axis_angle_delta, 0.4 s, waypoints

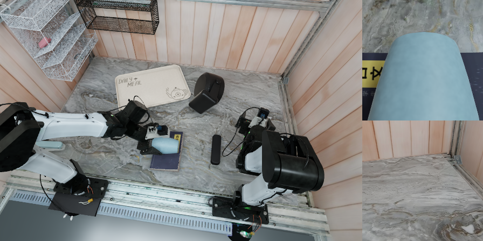R 353 -360 110, 95 -27 -17, -28 -96 0, 96. L 195 22 67, 2 -70 -71, -100 -1 -2, 81. Camera -109 -102 760, 53 7 -85, 14 -99 0

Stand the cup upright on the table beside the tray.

left position: -0.1 0.1 0.0; rotation: -0.13 0.42 -0.90 0.4; gripper: 6.5
